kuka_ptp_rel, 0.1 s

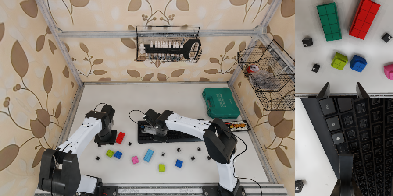R joints 49 117 86 -53 8 -27, 281 -13 52, 17 0 -99, 96 -23 16, 14. L joints -11 81 57 -67 0 -11, 218 262 103, -2 0 -100, -1 -100 0, 36. Camera -123 52 905, 63 1 -78, 0 -100 -1

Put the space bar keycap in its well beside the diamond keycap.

R: PTP_REL {A1 -0.11, A2 -0.13, A3 -0.95, A4 1.23, A5 0.10, A6 -3.04}
R: GRIP(0.0)
L: GRIP(35.9)
